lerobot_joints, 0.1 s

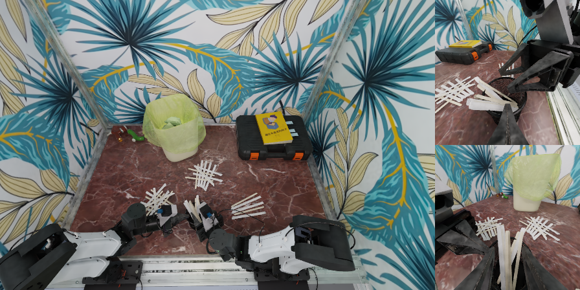R joints 80 79 17 47 43 12, 173 -3 132, 79 57 -22, 58 -81 -3, 42. L joints -40 72 4 54 34 11, 165 45 106, 25 -94 -21, -97 -25 -3, 0. Camera -95 -62 877, 62 -2 -79, -2 -100 1
{"right_j1.pos": 79.7, "right_j2.pos": 78.6, "right_j3.pos": 17.1, "right_j4.pos": 46.6, "right_j5.pos": 42.7, "right_j6.pos": 11.7, "right_grip.pos": 45, "left_j1.pos": -39.6, "left_j2.pos": 71.7, "left_j3.pos": 3.9, "left_j4.pos": 54.2, "left_j5.pos": 33.7, "left_j6.pos": 10.6, "left_grip.pos": 0}

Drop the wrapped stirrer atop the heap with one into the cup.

{"right_j1.pos": 80.0, "right_j2.pos": 78.5, "right_j3.pos": 16.7, "right_j4.pos": 48.5, "right_j5.pos": 43.5, "right_j6.pos": 11.7, "right_grip.pos": 46, "left_j1.pos": -39.4, "left_j2.pos": 72.0, "left_j3.pos": 3.6, "left_j4.pos": 51.7, "left_j5.pos": 33.5, "left_j6.pos": 11.1, "left_grip.pos": 0}
